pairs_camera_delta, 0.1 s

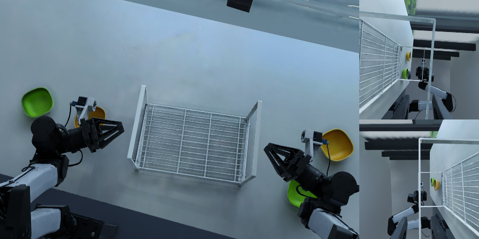R 237 77 909, -78 -59 20, 0 32 95, 32. L -165 23 938, 96 -25 16, 5 -38 -92, 32. Camera 1057, 0 -32 -95

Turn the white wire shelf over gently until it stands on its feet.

R: position x=+0 y=+0 z=+0 rotation rx=-0.1 ry=-0.1 rz=+0.0 grip=+1 | L: position x=+3 y=+10 z=-16 rotation rx=+3.7 ry=+3.5 rz=+4.5 grip=+1
